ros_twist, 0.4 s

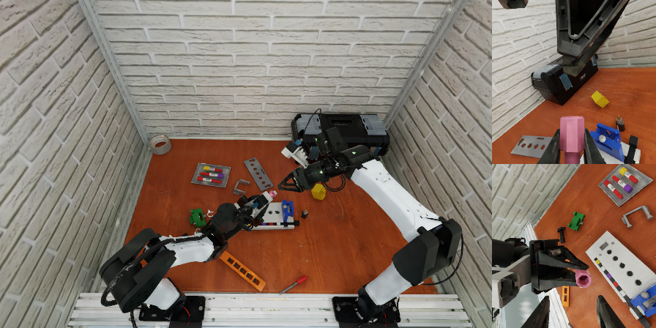R 302 -42 268, 2 79 -61, 68 -46 -57, 44. L 293 3 205, 66 -75 -3, -72 -61 -32, 20. Camera -118 80 895, 62 0 -78, 0 -100 1

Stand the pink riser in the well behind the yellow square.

right_twist: {linear: {x: 0.002, y: 0.000, z: -0.002}, angular: {x: -0.01, y: 0.00, z: 0.00}}
right_gripper: {position: 0.042}
left_twist: {linear: {x: 0.001, y: -0.001, z: 0.001}, angular: {x: 0.00, y: 0.00, z: 0.00}}
left_gripper: {position: 0.000}
